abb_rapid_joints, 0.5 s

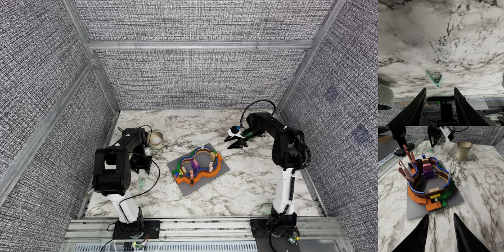R joints 2 129 101 -75 -57 -106, 386 -145 106, -16 83 -53, 98 19 1, 43. L joints 1 103 69 -72 -1 6, 249 308 60, -28 1 -96, -10 -100 2, 49. Camera -127 75 880, 64 -1 -77, -1 -100 0
T_ROB_R: MoveAbsJ [2.2,128.9,101.0,-75.3,-56.5,-105.8], vmax, fine, tool0;
T_ROB_R: g_MoveTo 42.8;
T_ROB_L: MoveAbsJ [0.5,103.2,69.1,-72.0,-0.6,5.9], vmax, fine, tool0;
T_ROB_L: g_MoveTo 49.2;

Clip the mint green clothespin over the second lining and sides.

T_ROB_R: g_MoveTo 43.9;
T_ROB_L: MoveAbsJ [2.7,101.3,68.1,-71.7,-0.6,2.6], vmax, fine, tool0;
T_ROB_L: g_MoveTo 50.2;
